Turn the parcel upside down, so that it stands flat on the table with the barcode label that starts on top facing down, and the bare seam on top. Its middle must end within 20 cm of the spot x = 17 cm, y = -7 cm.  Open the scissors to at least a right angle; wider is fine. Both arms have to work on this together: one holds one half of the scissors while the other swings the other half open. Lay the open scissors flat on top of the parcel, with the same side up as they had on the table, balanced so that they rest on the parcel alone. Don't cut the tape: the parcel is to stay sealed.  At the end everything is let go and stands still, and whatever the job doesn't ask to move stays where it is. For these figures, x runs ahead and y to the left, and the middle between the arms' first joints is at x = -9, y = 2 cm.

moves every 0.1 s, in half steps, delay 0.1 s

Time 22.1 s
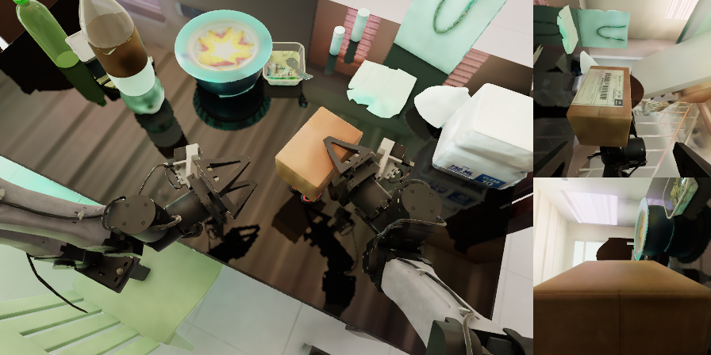C566 R523629321443505582509600500083 L490624308583495556493400501092

R496506456502468471490 L445536463508494519500
R501502457503466467490 L454530476508492517500
R499502451502462463490 L461534488509490521500
R502502444503458458490 L470544492509492523500
R502506436501456457490 L479544498510494525500
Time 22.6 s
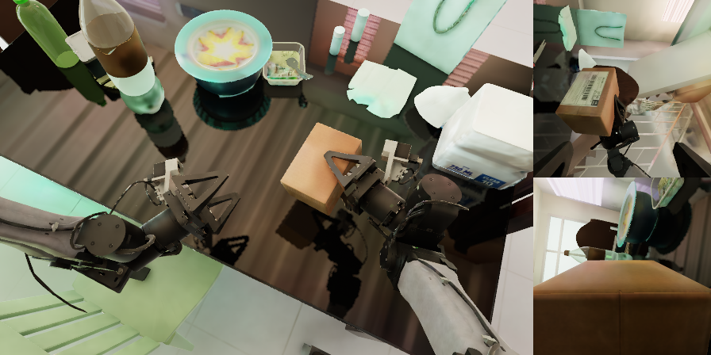C566 R527633316436519575531595502083 L483622301582493556490401502092

R499514431497454458490 L488546503510494526500
R497518423495452460490 L490544502510496526500
R496518417494452462490 L492544500510498525500
R495522415492452465490 L494544499510500525500
R496530417489456468490 L496540499509500523500
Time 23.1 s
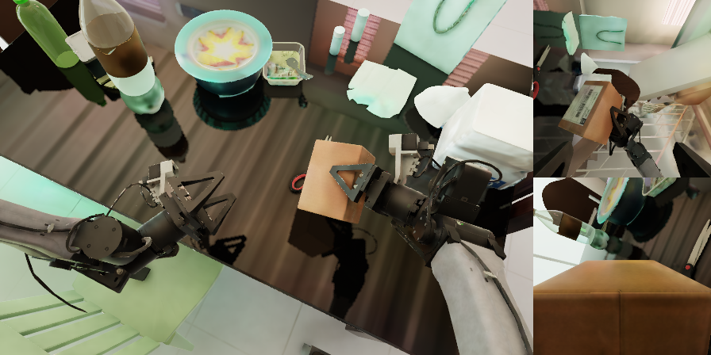C566 R532635310433540562560579513083 L481624301581494558493400501092

R498534418486458466490 L498528498506500517500
R500534418484460467490 L500516498504500509500
R503528420486462466490 L498508500
R503528420487464468490
R503530420485464469490
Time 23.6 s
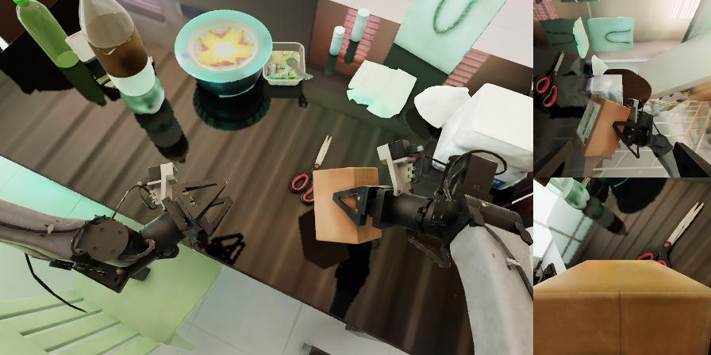C566 R536641302437561548577557528083 L480628301581500558502400497092

R503526421485466469490
R505522423486466466490
R503518423488466466490
R503516423488466466490
R501514420490466465490
